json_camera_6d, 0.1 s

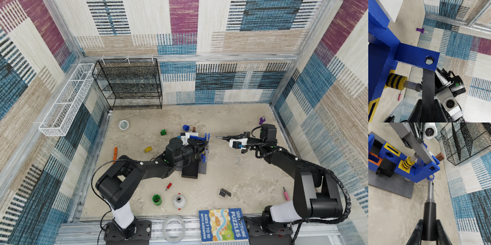R 227 82 885, -80 -14 58, 9 -99 -11, 15. L 106 105 855, 87 -28 41, 4 -78 -63, 14. Camera 915, -2 -62 -79
{"right": {"position": [0.227, 0.082, 0.885], "rotation": [-0.591, 0.036, -0.806, 0.095, -0.989, -0.113], "gripper": 0.015}, "left": {"position": [0.106, 0.105, 0.855], "rotation": [-0.492, -0.561, 0.666, 0.039, -0.779, -0.626], "gripper": 0.014}}

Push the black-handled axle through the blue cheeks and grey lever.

{"right": {"position": [0.227, 0.082, 0.885], "rotation": [-0.590, 0.035, -0.806, 0.094, -0.989, -0.112], "gripper": 0.000}, "left": {"position": [0.107, 0.104, 0.855], "rotation": [-0.488, -0.562, 0.668, 0.042, -0.780, -0.625], "gripper": 0.000}}
